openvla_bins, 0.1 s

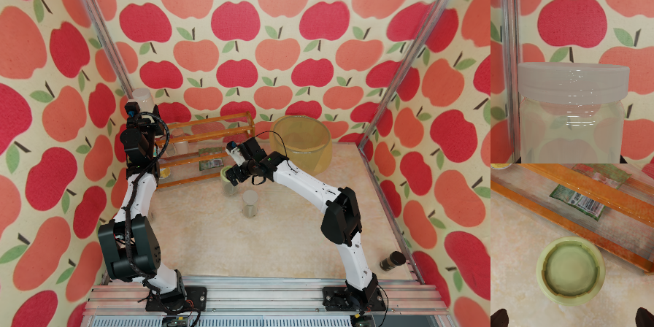R -35 28 885, -47 11 87, 72 -53 46, 95. L -335 -184 747, -11 -90 41, 99 -9 7, 54. Camera 883, 0 -65 -76

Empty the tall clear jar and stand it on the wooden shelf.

126 129 131 128 128 128 255 128 131 132 128 128 128 96
